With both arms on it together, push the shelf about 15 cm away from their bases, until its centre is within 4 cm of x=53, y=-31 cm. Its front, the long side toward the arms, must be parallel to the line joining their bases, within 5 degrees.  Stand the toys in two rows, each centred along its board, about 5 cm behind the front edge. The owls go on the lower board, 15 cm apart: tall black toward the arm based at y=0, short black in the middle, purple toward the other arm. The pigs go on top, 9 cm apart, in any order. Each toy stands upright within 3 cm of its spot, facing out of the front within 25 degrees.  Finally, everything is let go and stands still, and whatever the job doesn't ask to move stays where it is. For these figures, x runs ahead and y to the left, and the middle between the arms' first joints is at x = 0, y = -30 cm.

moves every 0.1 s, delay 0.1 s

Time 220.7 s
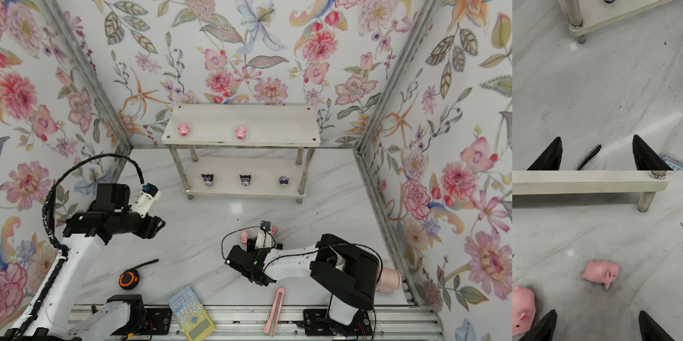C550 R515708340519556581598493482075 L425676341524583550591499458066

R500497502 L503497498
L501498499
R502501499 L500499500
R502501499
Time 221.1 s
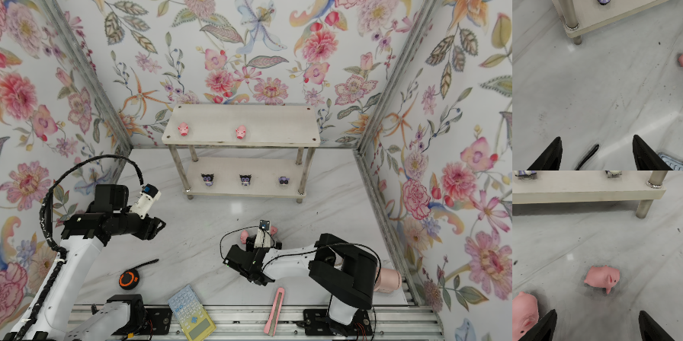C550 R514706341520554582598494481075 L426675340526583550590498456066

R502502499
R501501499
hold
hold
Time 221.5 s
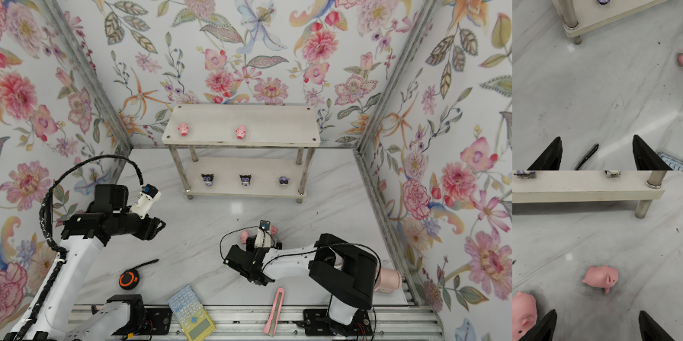C550 R515707341520554582598493481075 L426675340526583550590498456066

hold
hold
hold
R503505508
R506508516498500499500
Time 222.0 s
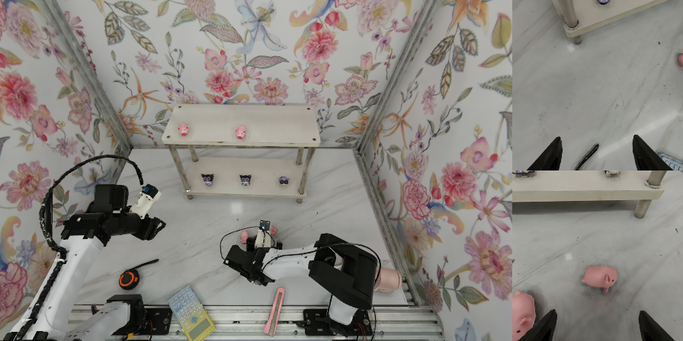C550 R515707341520554582598492481075 L426675340526583550590498456066

R507513522
R509518525497499499500
R505520521497498499500
R501518518497497501500
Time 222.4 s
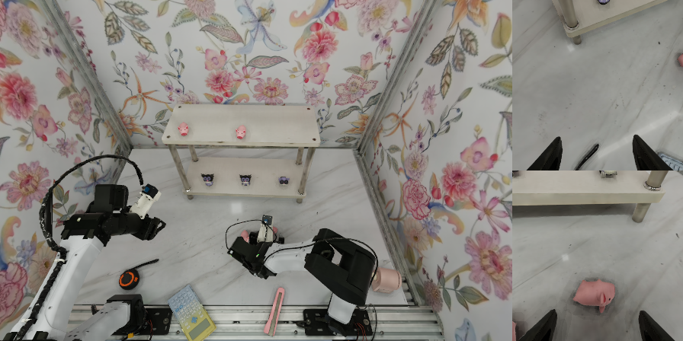C550 R519710348524554581597489478075 L426675340526583550590498456066

R498515516498496502500
R499513514499497503500
R498509509499497502500
R497506505499497502500
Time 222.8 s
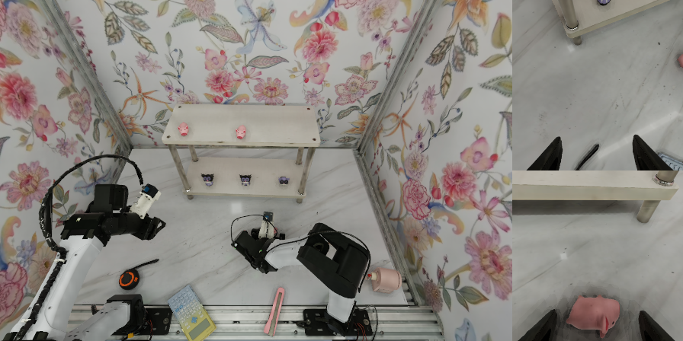C550 R519713352523555580597489479075 L426675340526583550590498456066

R497504502499497502495
R498505501499498502495
R499505501499498502492
R500505500498499502492
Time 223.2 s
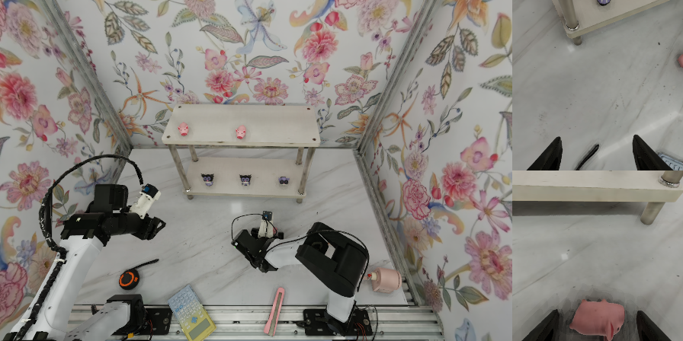C550 R518713353522554581598489481069 L426675340526583550590498456066

R500504500498499502492
R499502501499499502492
R499501500500499501492
R500500500500500501492
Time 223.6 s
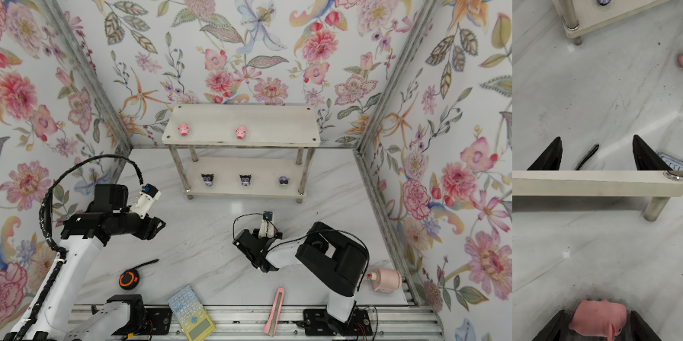C550 R518715353520556580598490482056 L426675340526583550590498456066

R500499500500500500492
R500499500500500500492
R500499500500501500492
R500499501500501500492
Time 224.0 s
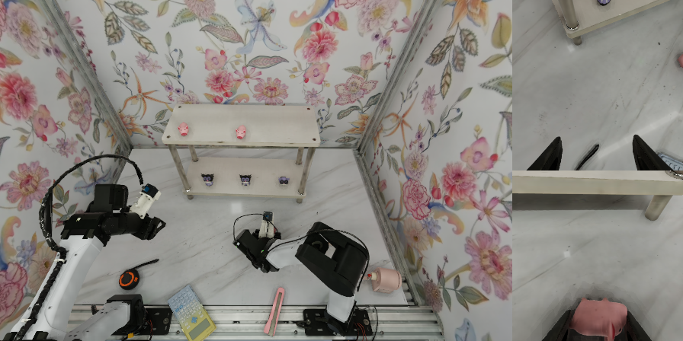C550 R518715353520556580598490482045 L425675340526583550590498456066

R500499501500500500492
R500499501500500500492
R500499500500500500492
R500499500500500500495
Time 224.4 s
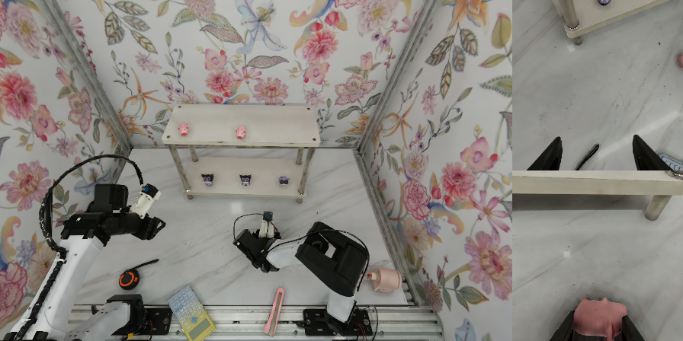C550 R518715353520556580598491482039 L425675340526583550590498457066

R500499500500500500495
R499495500500500500506
R500492500
R499484500
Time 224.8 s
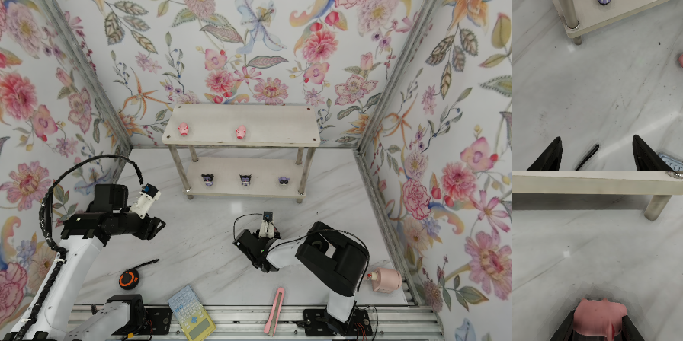C550 R519715353521556580598490482039 L425675340526583550590498457066

R499477501
R498468501
R498465501
R500475500
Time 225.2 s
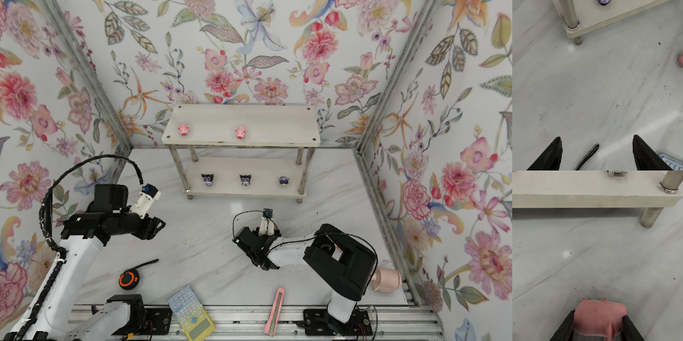C550 R518708353520556580598491482039 L425675340526583550590498457066

R501486499
R502495498
R502497499
R500496500
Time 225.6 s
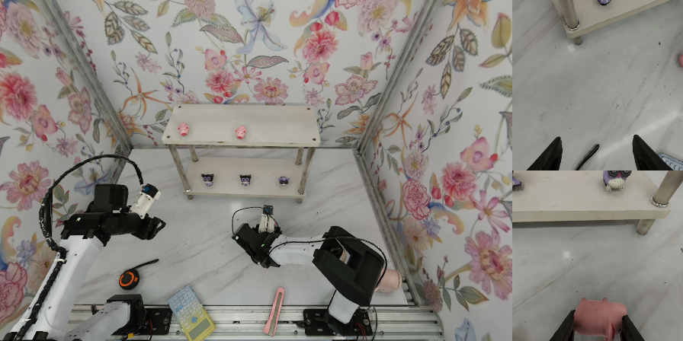C550 R518705353521557580598489482039 L425675340526583550590498457066

R499495501
R499495501
R499495501
R498496501
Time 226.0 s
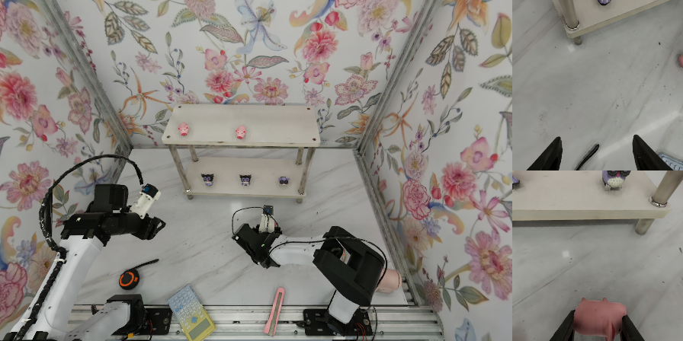C550 R519705353521556580598489482039 L425675340526583550590498457066

R499497501
hold
hold
hold
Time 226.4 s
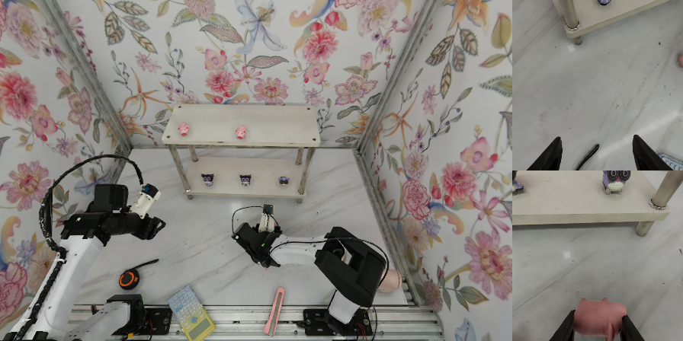C550 R518704353520556580598490482039 L425675340526583550590498457066

R488497501495503506500
R476493503490505512500
R466491503486507517500
R466499499482507517500
R471509492478508514500
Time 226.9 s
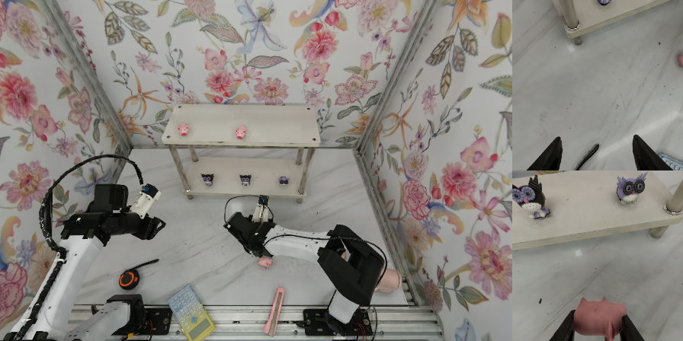C550 R507695357513564576597508478039 L425675340526583550590498457066

R472512490476508514500
R471511489476509514500
R470511488476509514500
R469514487476509514500
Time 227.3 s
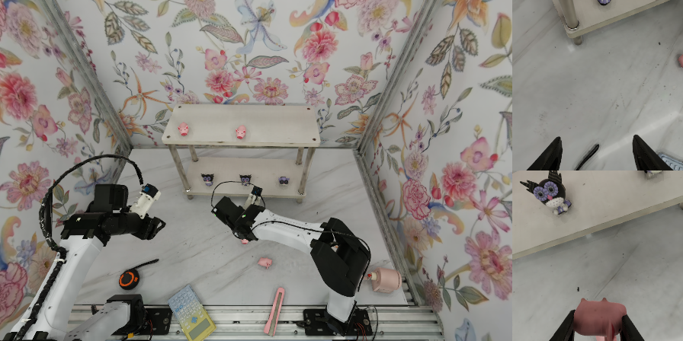C550 R496693357505578563592521468039 L425675340526583550590498457066

R469517486475510514500
R469520485475510513500
R468522484474511513500
R468525482474511512500
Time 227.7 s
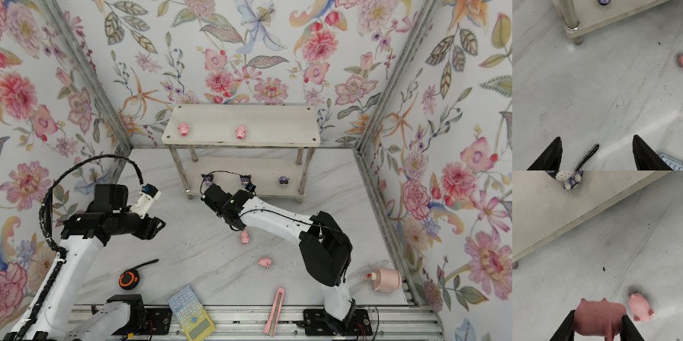C550 R484692356495588547584529455039 L425675340526583550590498457066

R468528481473511511500
R468529481473511511500
R468530481472511510500
R467528481472511510500
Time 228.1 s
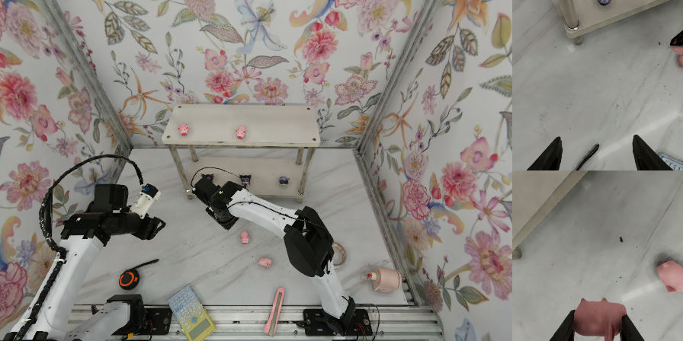C550 R473696354486595528574529440039 L425675340526583550590498457066

R467526481472511510500
R468525480472511510500
R468524480472511510500
R469524480471512509500
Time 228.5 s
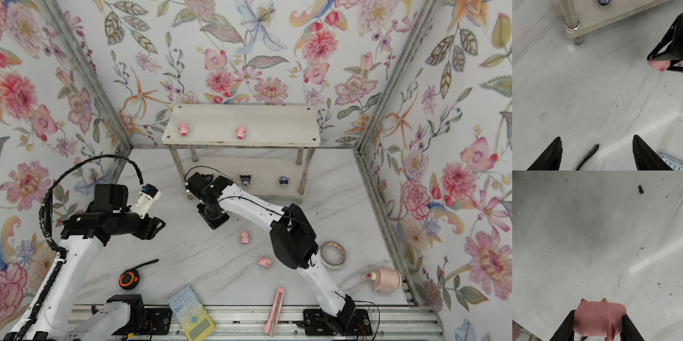C550 R462700352475596510563524426039 L425675340526583550590498457066

R470524480471511509500
R481522482477508505500
R488525482480506503500
R492527484484504501500
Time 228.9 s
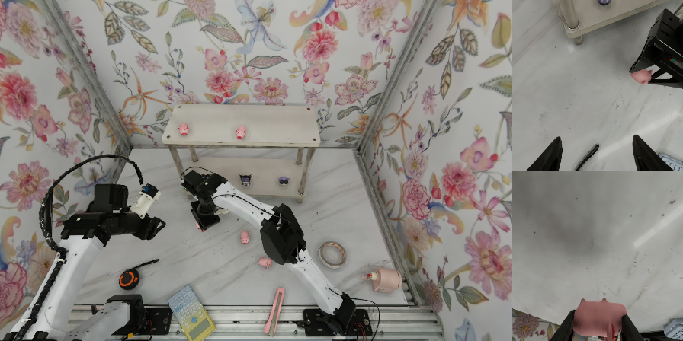C550 R454703350467594495554515417039 L425675340526583550590498457066

R492527488486503501500
R494529491489502500500
R496527493492501500500
R497525494494500500500
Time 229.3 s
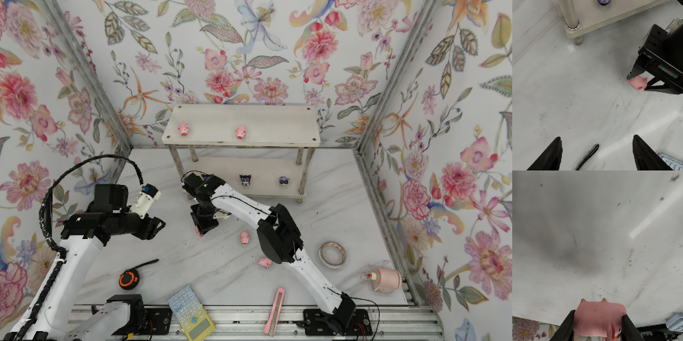C550 R453707348466593489551509415039 L425675340526583550590498457066

R498525494495500500500
R500527494495500499500
R500527494495500499500
R500524494495499499500
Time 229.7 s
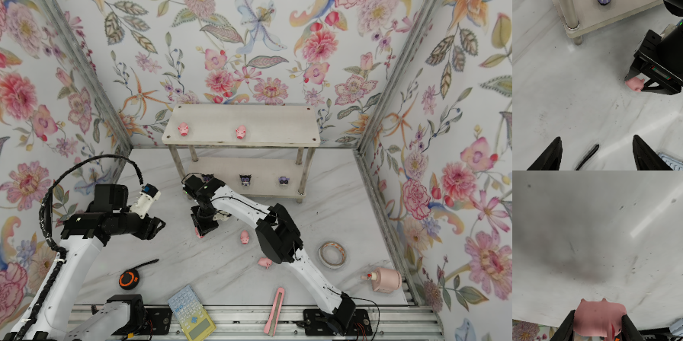C550 R452710348465593489551509414039 L425675340526583550590498457066

R500521494495499499500
R500520493495499499500
R501520493495499499500
R501521493495499499500
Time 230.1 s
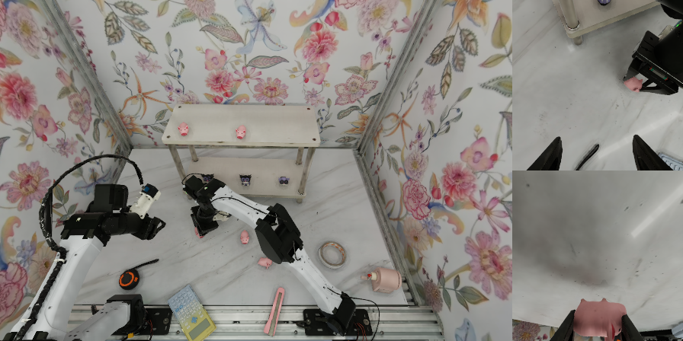C550 R452710349464593489550510414039 L425675340526583550590498457066

R502520493495499498500
R502518493495499498500
R502516494496499498500
R502514495496500499500
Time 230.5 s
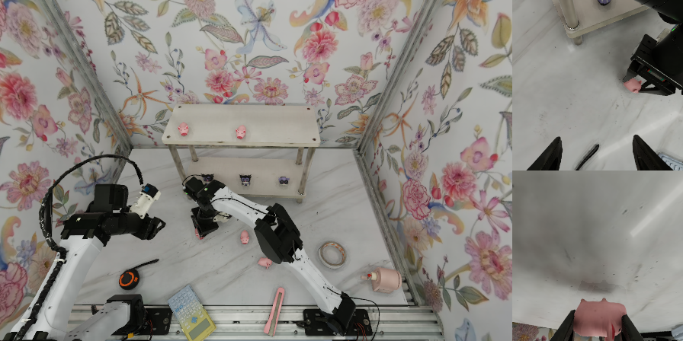C550 R452713348465593487551507414039 L425675340526583550590498457066

R501508496
R500502499
hold
hold
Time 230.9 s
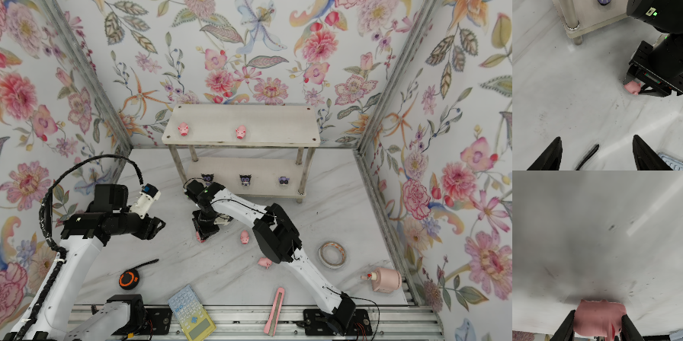C550 R452715347466593485551505414039 L425675340526583550590498457066

hold
R500499500501500500533
R500499500501500500533
R500500500501500499520
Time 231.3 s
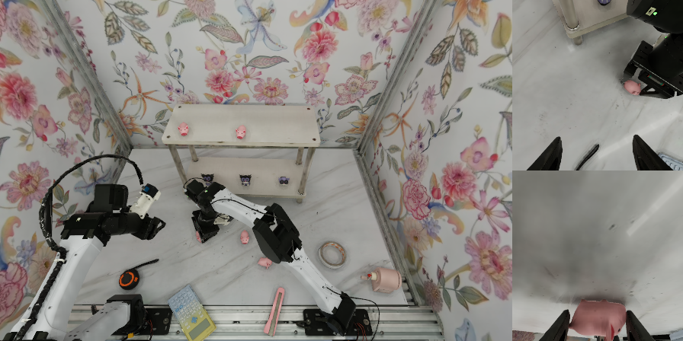C550 R452715347465593485551505414070 L425675340526583550590498457066

hold
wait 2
R503491501
R506483502
R511469504501499500500 L511504505500492502495
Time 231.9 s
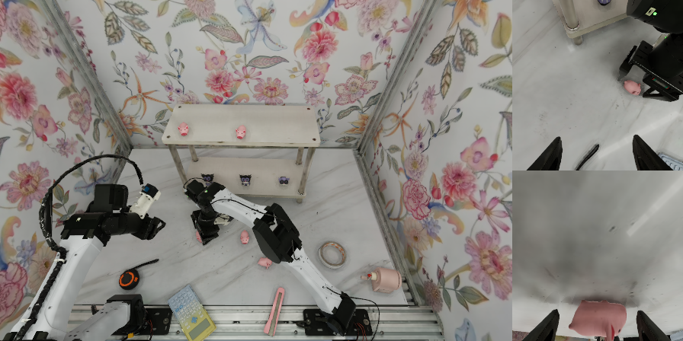C550 R453715347466593485551504414071 L425675340526583550590498457066

R516458507502498500500 L523508509501484504495
R515462507502498501500 L521508508501485503495
R524460507506492501500 L514513509501479503500
R533460504510487500500 L508516510502473504500
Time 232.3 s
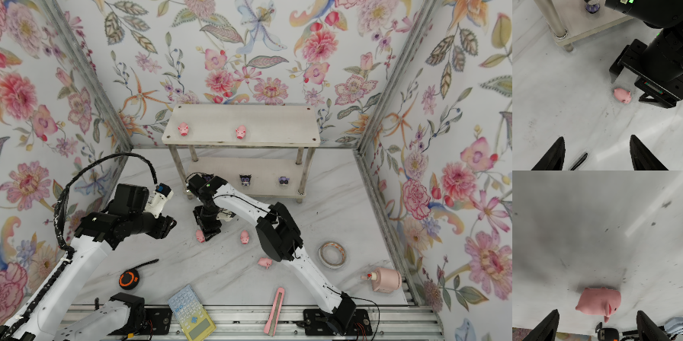C550 R457710349468593484551503414071 L434675342520582553593501464060

R533462503511485500500 L512516507502476504500
R538463503514483500500 L514518505504475504500
R541468503515480500500 L511518506506471504500
R536476502513482499500 L507516505506474504500
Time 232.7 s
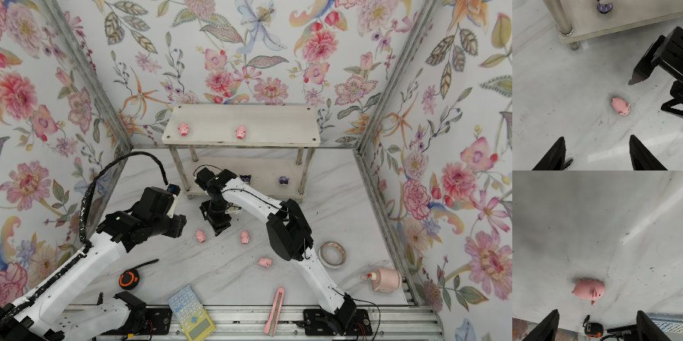C550 R468702349472595487563508423071 L443680343507582557598505480060

R534475505514481500500 L507517503508475504500
R536475505515480500500 L504516501510474504500
R534478502513482500500 L502515499509478505500
R536476503515482500500 L502516498509479504500
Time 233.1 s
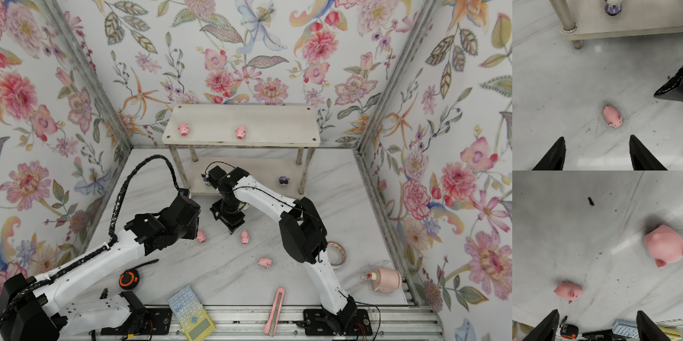C550 R479699348476597491575512435071 L450685343495579561600508497060

R537475504516481501500 L499515498510479504500
R535478503515482500500 L498514497510482505500
R536477505515481500500 L498515495510484505500
R538477505516481500500 L495514495510484505500
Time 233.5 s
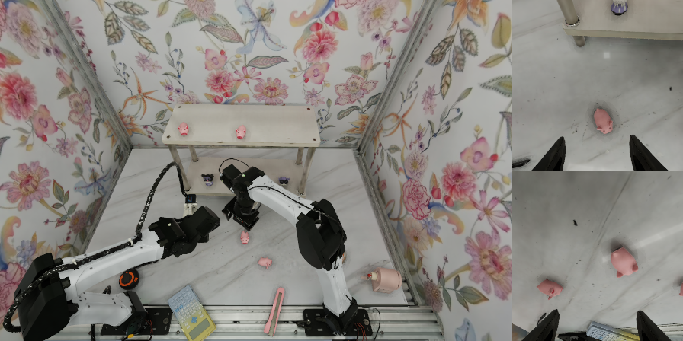C550 R490695348478597497584518448071 L455689343486574566599508512060

R538479504515482500500 L494513495510485506500
R540478504516482500500 L493514495510486506500
R539477505517481500500 L493512495510487506500
R537479504516481499500 L492510495510489506500
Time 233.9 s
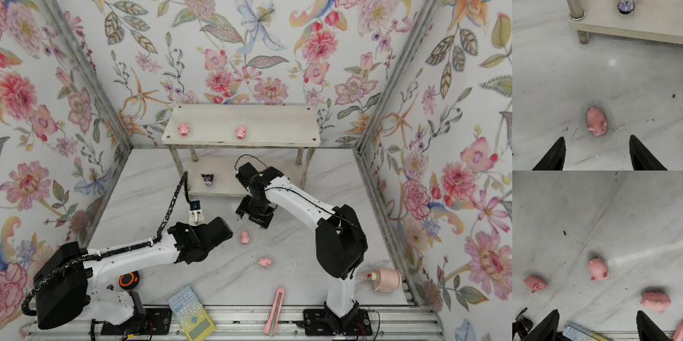C550 R503691348479598504591521463071 L457693342478569569597507524060

R538479503517481499500 L492510495509489506500
R540480503518480499500 L491509495510490506500
R536482502516482499500 L490507495509491507500
R537481502517481498500 L491506495509492507500
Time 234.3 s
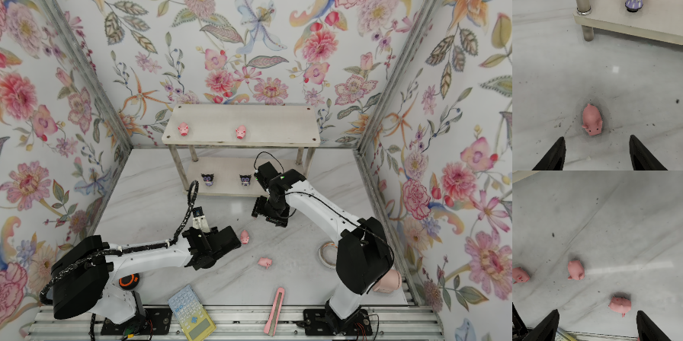C550 R517687347479597512595523479071 L459697341472565571595505532060

R536483502518480497500 L491507495510492507500
R532487500516482497500 L491505496509493507500
R534485500518481497500 L491504496509493507500
R535485500519480497500 L491503497510493507500
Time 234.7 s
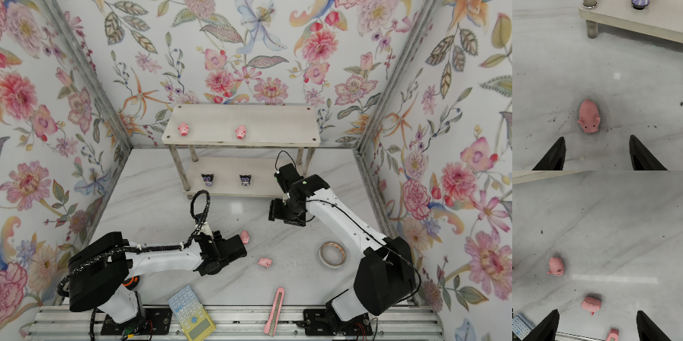C550 R528684346479596520597522496071 L460701340468561573592502539060

R530487500517482497500 L491502497509494508500
R531486499518482496500 L490504495509495509500
R532486499520480496500 L489504495510494509500
R527489499517483496500 L489502495509495509500
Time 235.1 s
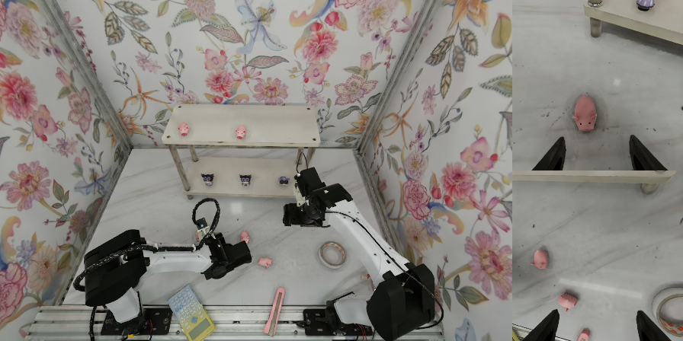C550 R540682344479593529598518512071 L462705339464556575590498544060

R526487499518483496500 L488502496509496509500
R520487500517482497500 L487500496508496509500
R520490498516483497500 L487500496508497510500
R513489501514486498500 L488499496506498511500
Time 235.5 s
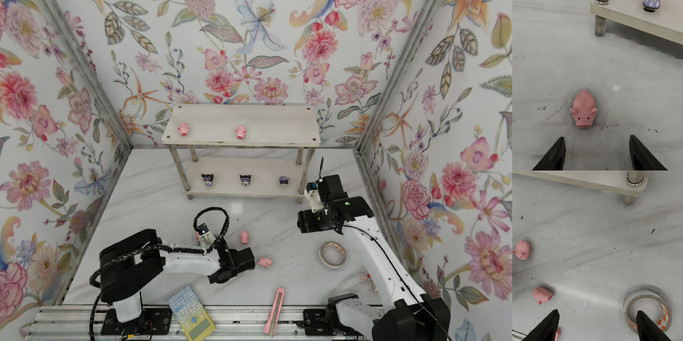C550 R550680341479590538596511525071 L463708339461552576587494549060

R508490501514487498500 L487496497505499511500
R506491502513488499500 L486493498503500511500
R507491502512490499500 L486492498503501511500
R505490503512491499500 L486492497502502512500
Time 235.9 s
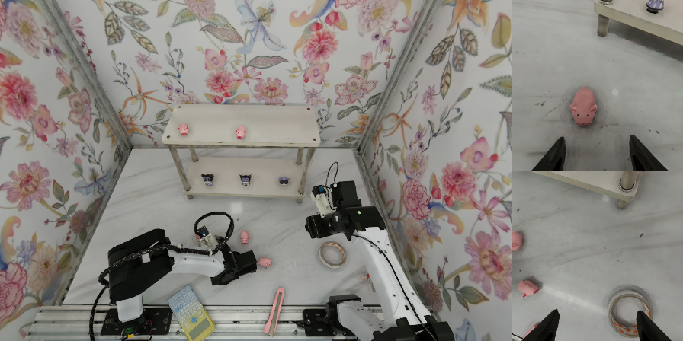C550 R555679340479588543594507533071 L463709338460550577586491551060

R503491503511491499500 L486492497502502512500
R503492503510492499500 L486494497501501512500
R504491503510492499500 L487496497500501510500
R504491503510493500500 L490499497499500508500
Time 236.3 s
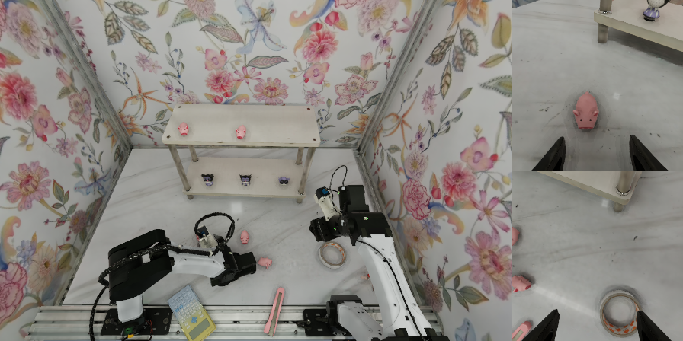C550 R557678339478586546593503538071 L461707338458546578587496549060

R501492504509494500500 L493500498499500505500
R498492504508494501500 L496501498
R495493505507495501500 L499501499
R496493506507496501500
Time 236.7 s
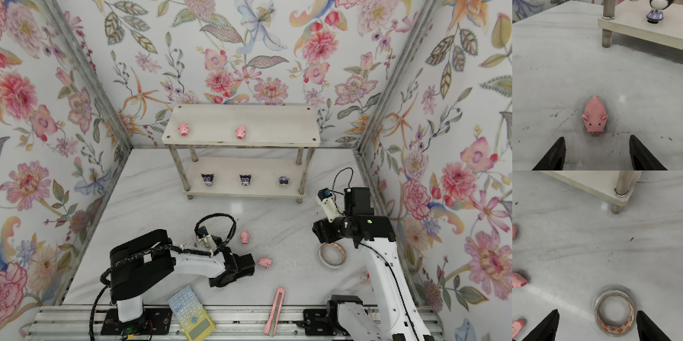C550 R558678338477585548591502541071 L459706338456544578587500549060

R496493506506497501500
R496493506506497501500
R497493505505498501500
R498496503504498501500
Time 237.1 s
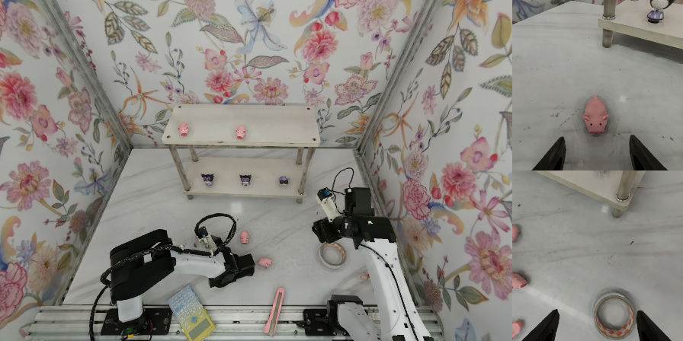C550 R558677339476583550591500542071 L459707338456544578587500549060

R498498502
hold
hold
hold
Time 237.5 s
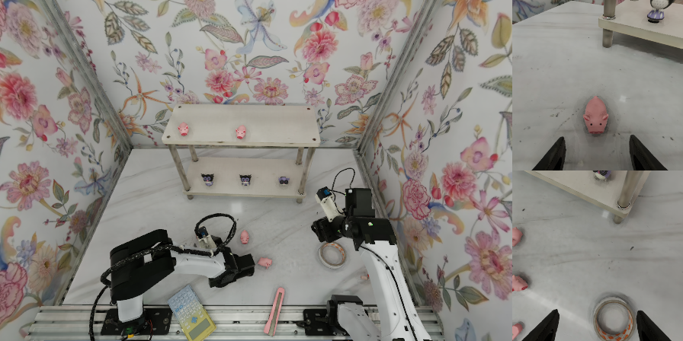C550 R557676340475582552590500544071 L459707338455544578587500549060

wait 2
L498507505
L495514509499499499500
L491517514
L489517518499498500500
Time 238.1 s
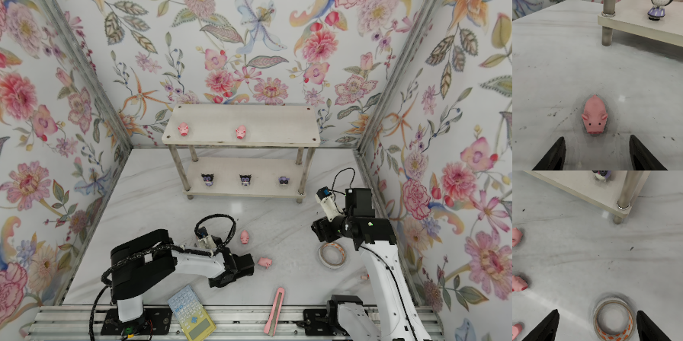C550 R557676340475582552590500544071 L458709339455544578587500550060

L491514519
L495511518
L496509516
L497507515
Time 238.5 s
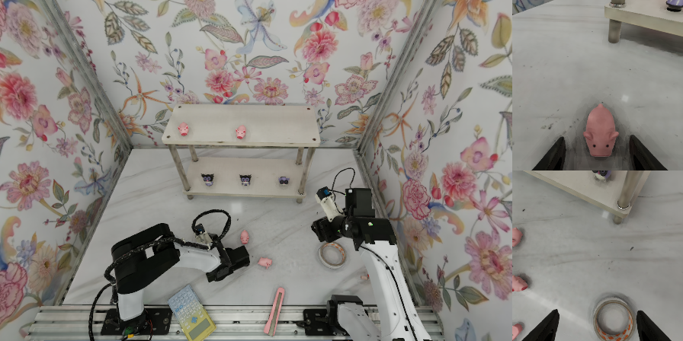C550 R557676340475582552590500544071 L454713344454545576586501552060

L499504511
L501501507
L502500505501501500495
L501500503501501500495
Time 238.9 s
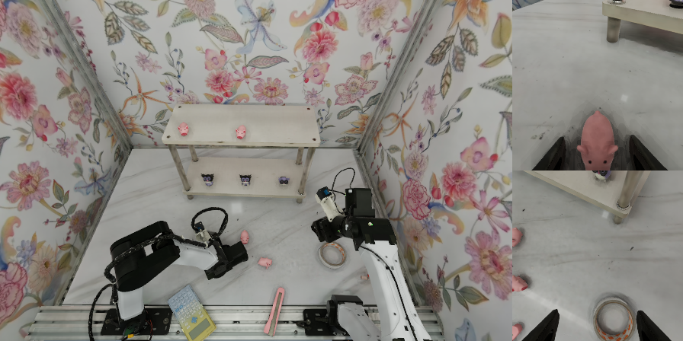C550 R557676340475582552590500544071 L454715346455546577586500551058

L500500503501501500492
L499499503501501500492
L499499502501500500492
L500498502501500500492
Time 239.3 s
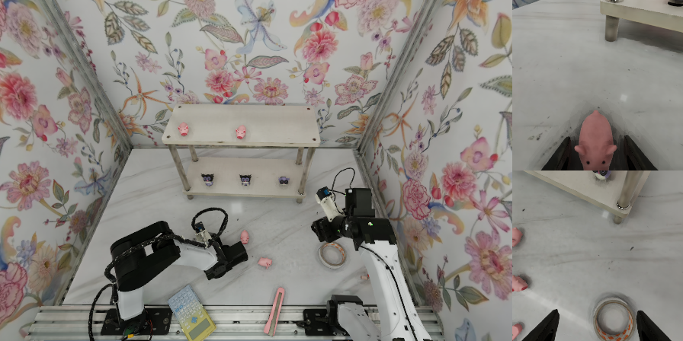C550 R557676340475582552590500544071 L454715346455546577587500550047

L500497502501500500492
L500497502501500500492
L500497501501500500492
L500497501501500500492
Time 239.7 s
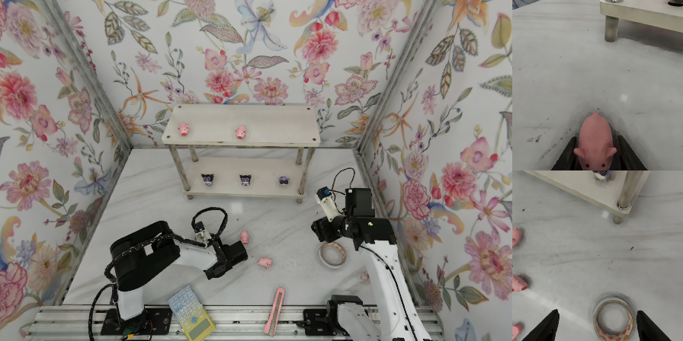C550 R557676340475582552590500544071 L454715347455545577587500550035

L500498500501500500492
L501498500500500500492
L501499500500500499492
L501499500500500499492
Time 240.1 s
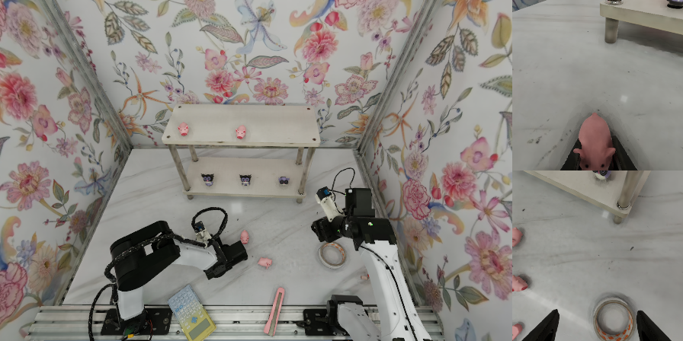C550 R557676340475582552590500544071 L454715347455545577587500550026

L501499500500500499492
L501499500500500499492
L501499500500500499495
L501499500500500499495
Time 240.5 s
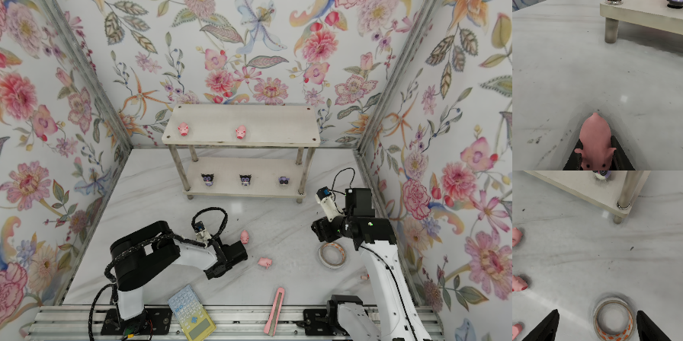C550 R557676340475582552590500544071 L454715347455545577587500550025

L500496500500500500506
L500493500
L500486500
L500481500
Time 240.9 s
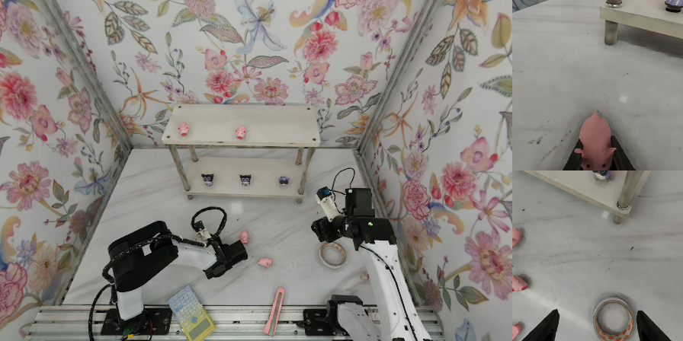C550 R557676340475582552590500544071 L454713347455545577587500550025

L501474500
L500470500
L499479499
L498489499
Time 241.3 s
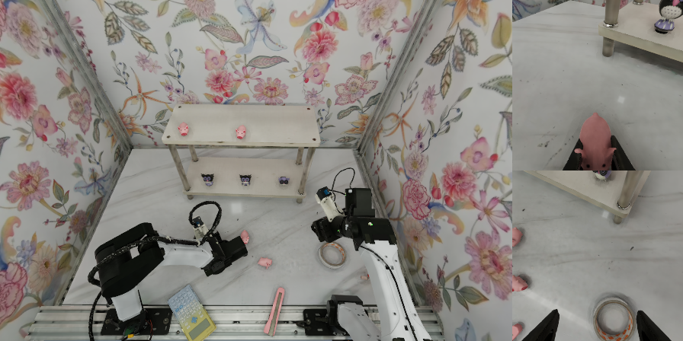C550 R557676340475582552590500544071 L455704347456545578587497550025

L498498499498500503500
hold
hold
hold
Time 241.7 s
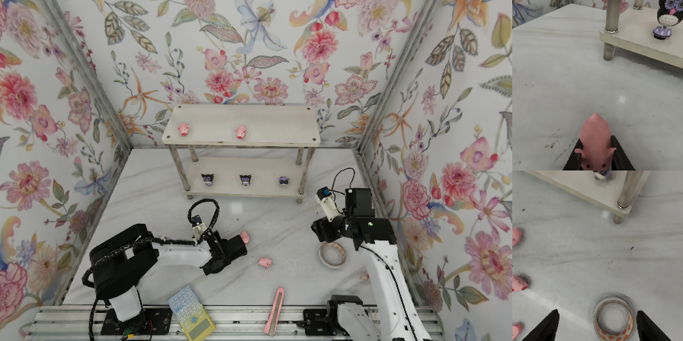C550 R557676340475582552590500544071 L454704347456545578587499550025

hold
hold
L500502500
L499502500
